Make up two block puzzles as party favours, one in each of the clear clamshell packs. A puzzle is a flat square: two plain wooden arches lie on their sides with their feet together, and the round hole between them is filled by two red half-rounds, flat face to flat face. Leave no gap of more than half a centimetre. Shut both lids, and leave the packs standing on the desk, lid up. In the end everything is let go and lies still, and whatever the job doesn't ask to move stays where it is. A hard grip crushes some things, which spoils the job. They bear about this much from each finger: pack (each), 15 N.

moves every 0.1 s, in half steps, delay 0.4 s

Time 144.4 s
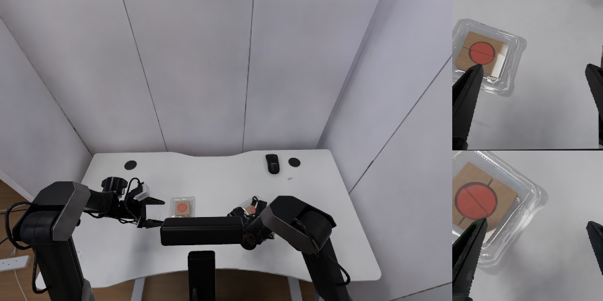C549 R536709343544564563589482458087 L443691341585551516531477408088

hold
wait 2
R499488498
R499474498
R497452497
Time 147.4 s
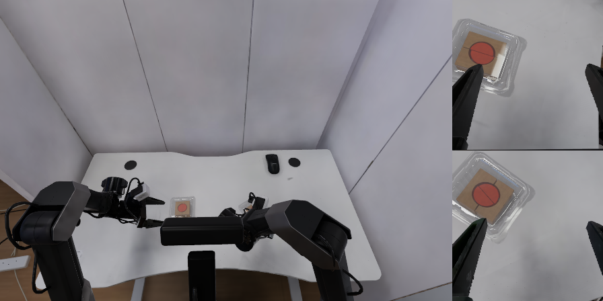C549 R532692336544565562589480458087 L443691341585551516531477408088

done
